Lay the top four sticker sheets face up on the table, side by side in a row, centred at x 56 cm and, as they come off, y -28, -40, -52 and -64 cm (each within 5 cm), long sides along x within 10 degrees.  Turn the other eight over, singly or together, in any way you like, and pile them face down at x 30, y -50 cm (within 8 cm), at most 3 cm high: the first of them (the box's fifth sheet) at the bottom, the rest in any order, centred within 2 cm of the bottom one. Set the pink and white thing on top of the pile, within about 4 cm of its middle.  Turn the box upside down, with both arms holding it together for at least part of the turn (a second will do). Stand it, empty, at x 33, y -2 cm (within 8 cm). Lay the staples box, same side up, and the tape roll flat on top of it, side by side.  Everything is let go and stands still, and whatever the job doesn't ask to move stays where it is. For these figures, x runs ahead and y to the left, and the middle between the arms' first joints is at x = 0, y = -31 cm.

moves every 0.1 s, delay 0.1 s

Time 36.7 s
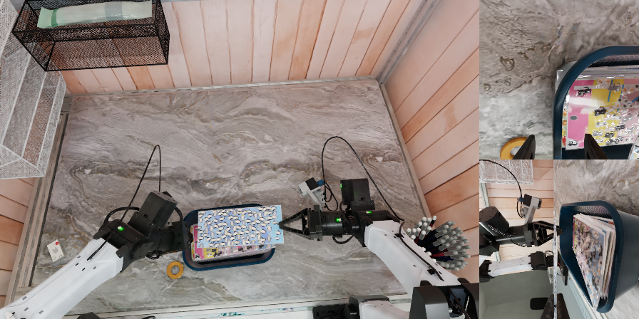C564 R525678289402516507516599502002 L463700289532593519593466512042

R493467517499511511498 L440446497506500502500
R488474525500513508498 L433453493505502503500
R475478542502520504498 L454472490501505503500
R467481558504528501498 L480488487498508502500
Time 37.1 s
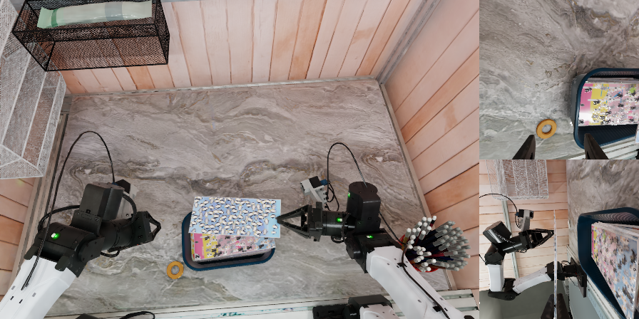C564 R521672292402509516509600495002 L444682293529590532592464516042

R463485570504535500498 L500499487497509501500
R465485579505541500498 L503500491497507500500
R468481585507546500498 L503499496499504500500
R470480586509549500498 L503498498499503499500
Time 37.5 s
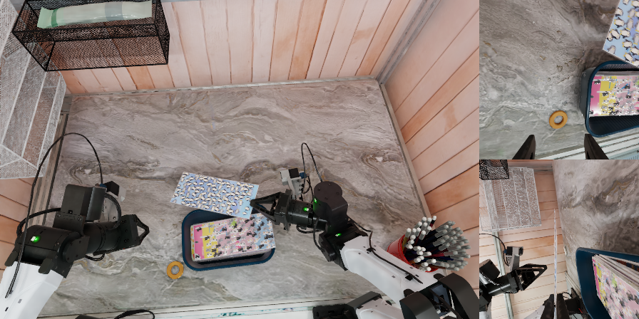C564 R504676305409518536515598488002 L441681290529591529593466512042

R473487582507552500498 L503498499500503499500
R476493579506553499498 L503498499500503499500
R479498576504556499498 L504498499
R482502573503558499498 L504498499
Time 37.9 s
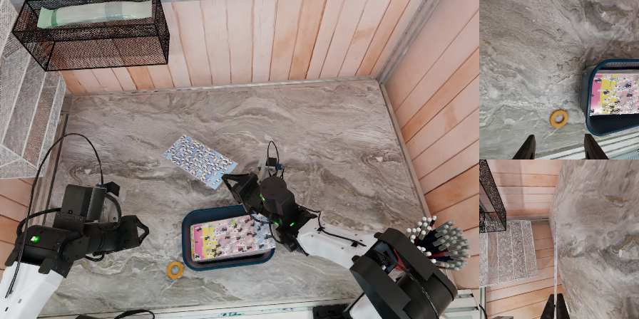C564 R485680325431524568519597484002 L441681289529591528594467512042

R487507566502556499498 L503498499
R493513558500554498498 L503498499
R501519547498548498498 L504498499
R505524539497542497498 L504498499
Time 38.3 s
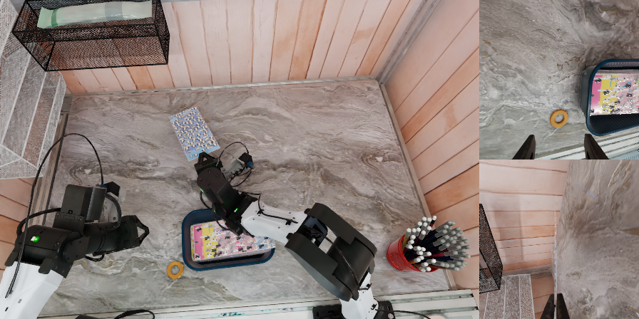C564 R469685346469526592514596478002 L441681289529591528594467512042

R513531526496531497498 L503498499
R517537517495521497498 L503498499
R519527508496514498498 L504498499
R515511506499509500498 L504498499
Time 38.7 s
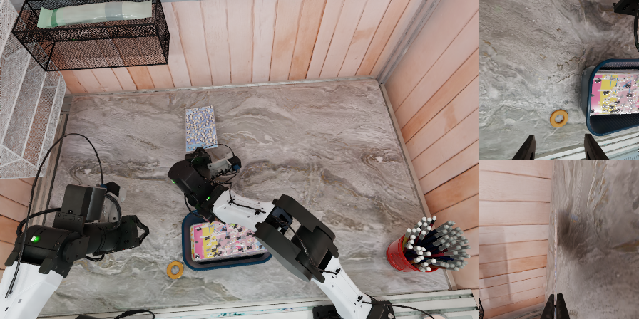C564 R467695355494531595511595470002 L441681289529591528594467512042

R513505505500507499521 L503498499
R512508505500506499521 L503498499
R511510505501505499538 L503498499
R510509506502505500524 L504498499
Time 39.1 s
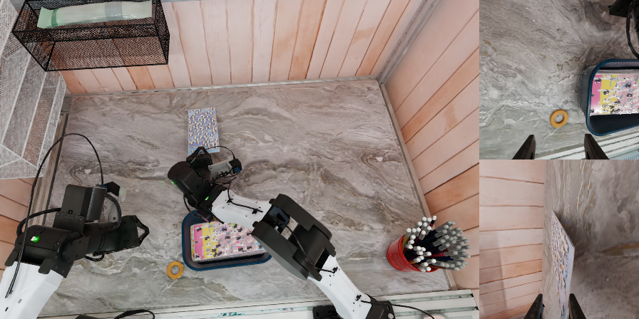C564 R468698355497533594510594468027 L441681289529591528594467512042

R509507506502505500535 L504498499
R508506506503505501524 L503498500
R508505507503505501535 L503498500
R508505507504505502524 L503498500
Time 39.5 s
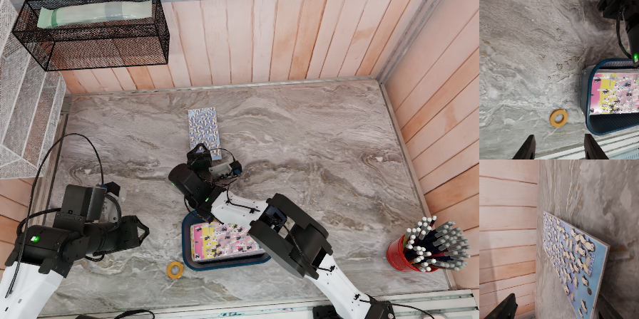C564 R468702354497534594512593466073 L441681289529591528594466511042

R508501507504505502512 L503498500
R508500507503505502500 L503498500
R508500493500504499500 L503498500
R506501479498503497500 L502498500
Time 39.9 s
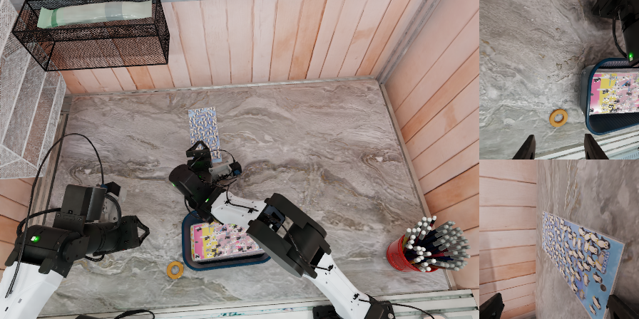C564 R468703355497533594511594467090 L441681289530591528593466511042

R506501467495502495500 L502498500
R505502456492501493500
R505500467494501495500
R509501482496502496500
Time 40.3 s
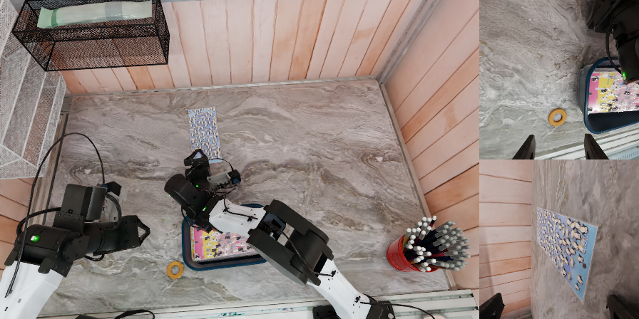C564 R467703346497537593514592464090 L441680289530591528593466510042

R513473490498503497500
R515446488499503497500
R522432480499495499500
R526426474500487501500
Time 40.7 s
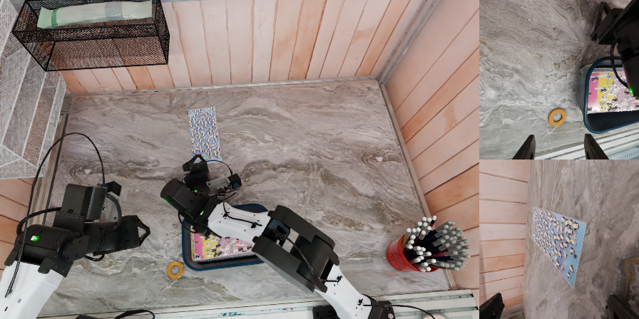C564 R469698341498541591518590460090 L441680289531591528593466510042

R536445469499476501500
R539466469499468501500
R542482468498460501500
R539483468499454502500
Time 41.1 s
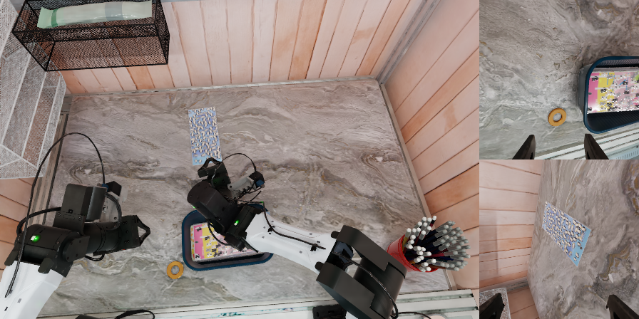C564 R483685329479546586528587460090 L442680289531591528593466510042

R532479466500450503500
R526477463501447504500
R524483459501445502500
R526493453499443498500
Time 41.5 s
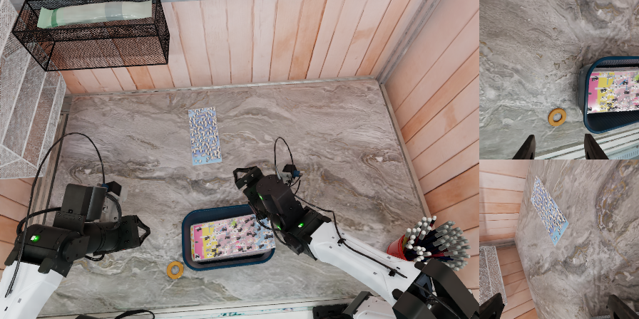C564 R501682319446551567541585467090 L442680289531591528593466510042

R527501448498443495500
R527505445496443494500
R525502447497445495500
R524498451498448496500
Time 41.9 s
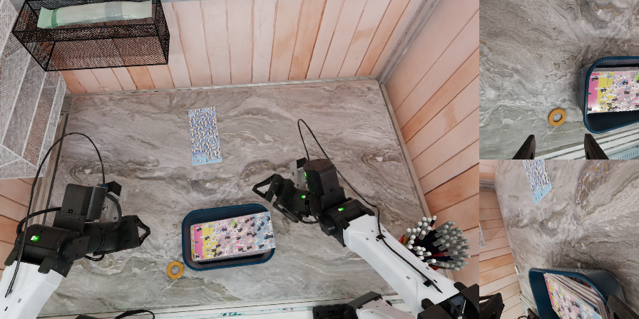C564 R516684308426559532557581485090 L442680289531591528593466510042

R526504450497451496500
R529507448496453495500
R523514452496458496500 L522510497497501500500
R517520456497462497500 L544519494494502500500
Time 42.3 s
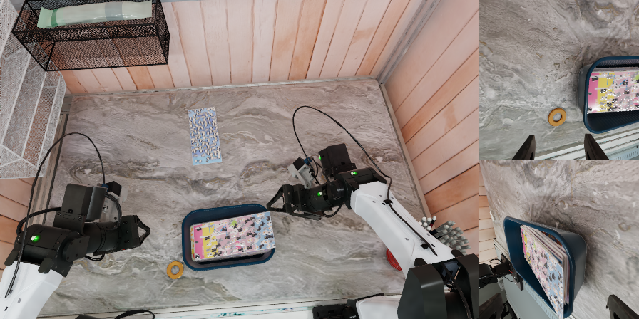C564 R526686299424565495565576509090 L442680289531591527593466509042

R500527466498474499500 L555529494493501500500
R486532478500484500500 L551535498493497500500
R475528487502491501500 L530541502496493500500
R470524495502496501500 L515546505499492500500
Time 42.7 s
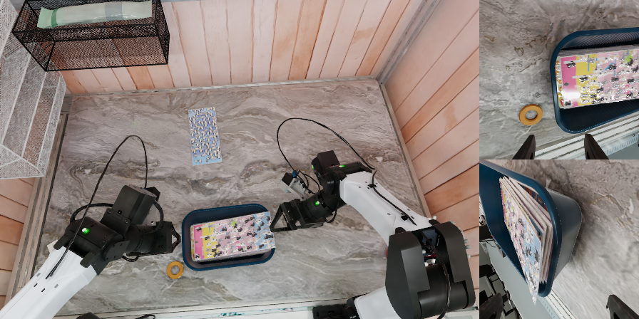C564 R527694290430565472561576523090 L460688285534593515594466502042

R469518502 L499544506501492500500
R467516504502503501500 L494539508502493500500
R478511504501504501500 L491532509503495500500
R488506505500505501500 L489529508503496500500
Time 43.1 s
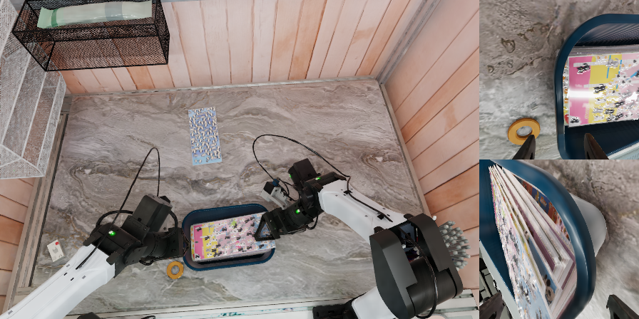C564 R518701287431566470560575528090 L462701284533593514594466507042

R497502506500505501500 L490520507503496500500
R500501503499504501500 L492513506503497500500
L494507505503498501500
L494507504
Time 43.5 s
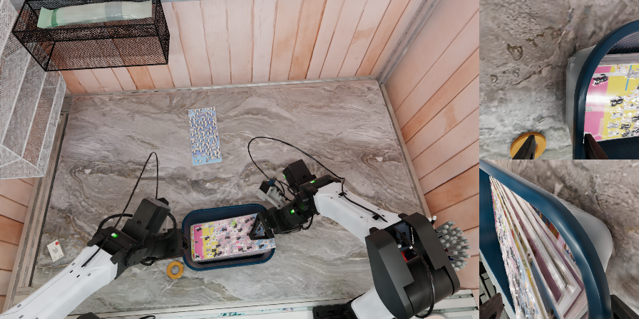C564 R516701288430566472561575527090 L461705285533593516593465508042

L493507501
L492508500
L492508500
L492508500
